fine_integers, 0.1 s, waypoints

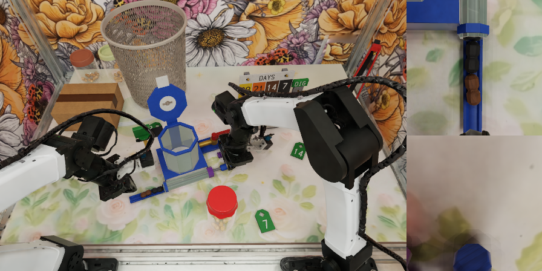R 295 -81 20, -5 15 -99, -94 -34 0, 18. L 197 189 75, 12 -35 -93, -94 -33 0, 14. Camera -123 -23 721, 60 3 -80, 0 -100 -3
29519,-8057,1988,-24867,17537,1922,1773,19704,18871,7536,23553,-16676,4540,1362

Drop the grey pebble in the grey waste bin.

30834,-12837,2032,-24838,17565,1993,207,24396,20432,13478,24148,-14834,6200,1078
